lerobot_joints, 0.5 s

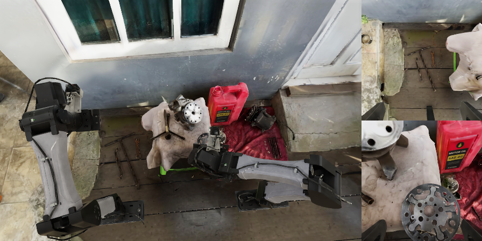R joints 66 74 44 -32 44 63, 217 -92 37, 76 1 -64, -9 -99 -12, 92. L joints 11 76 98 -84 6 10, 274 341 221, 47 1 -88, 0 -100 -1, 92. Camera -94 26 862, 47 -2 -88, -9 -100 -2
{"right_j1.pos": 65.6, "right_j2.pos": 74.2, "right_j3.pos": 43.7, "right_j4.pos": -31.9, "right_j5.pos": 44.4, "right_j6.pos": 62.9, "right_grip.pos": 100, "left_j1.pos": 11.5, "left_j2.pos": 75.9, "left_j3.pos": 98.5, "left_j4.pos": -84.2, "left_j5.pos": 5.5, "left_j6.pos": 10.3, "left_grip.pos": 100}

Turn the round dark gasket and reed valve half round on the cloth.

{"right_j1.pos": 66.0, "right_j2.pos": 74.6, "right_j3.pos": 43.1, "right_j4.pos": -31.8, "right_j5.pos": 46.9, "right_j6.pos": 63.7, "right_grip.pos": 100, "left_j1.pos": 11.5, "left_j2.pos": 75.9, "left_j3.pos": 98.5, "left_j4.pos": -84.2, "left_j5.pos": 5.5, "left_j6.pos": 10.3, "left_grip.pos": 100}
